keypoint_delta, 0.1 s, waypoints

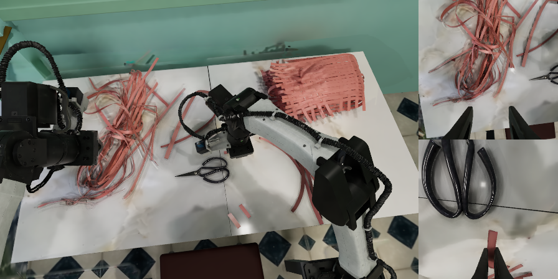R 77 715 281, 2 100 -1, -23 2 97, 7. L -264 521 214, 2 91 41, 100 -1 -3, 43. Camera 763, 0 92 40, 100 0 0

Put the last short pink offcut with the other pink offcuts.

R501469453490501509504501495 L524524527496504492505503495
